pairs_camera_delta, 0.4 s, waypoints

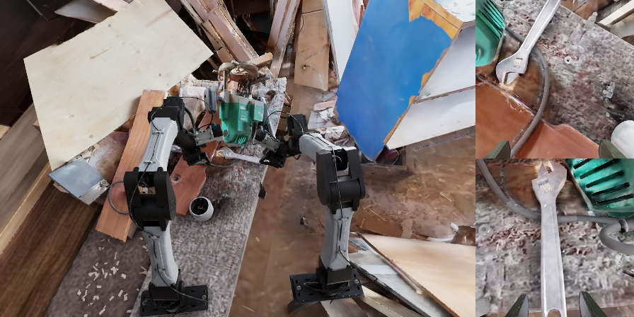R 99 -5 1095, -63 23 74, 33 -78 53, 43. L -110 -15 985, 48 38 79, 24 81 -54, 71. Camera 973, -2 -53 -85

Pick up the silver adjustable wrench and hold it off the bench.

R: position x=-9 y=-8 z=-3 rotation rx=+1.1 ry=-1.7 rz=-0.3 grip=-1 | L: position x=+6 y=-3 z=-1 rotation rx=+0.1 ry=+1.0 rz=-0.3 grip=-1
